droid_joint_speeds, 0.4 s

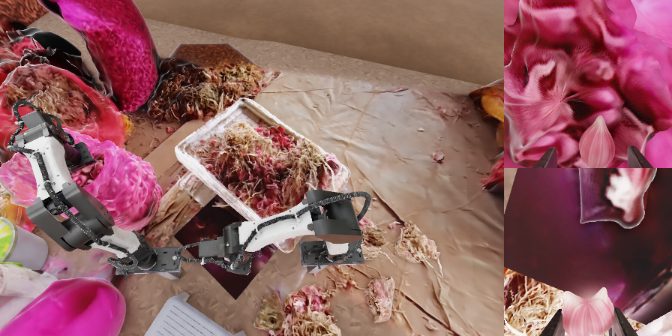R joints 94 103 67 -56 0 16, -19 -7 384, 0 -4 -100, 98 -22 1, 35. L joints 35 86 80 -65 -1 2, 269 506 536, 26 22 -94, 56 -83 -4, 53. Camera -174 -36 1244, 50 -1 -86, -4 -100 -1

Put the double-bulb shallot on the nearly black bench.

[0.09, 0.27, 0.06, 0.18, -0.01, 0.00, 0.68, 0.00, 0.00, 0.00, 0.00, 0.00, 0.00, 0.42]
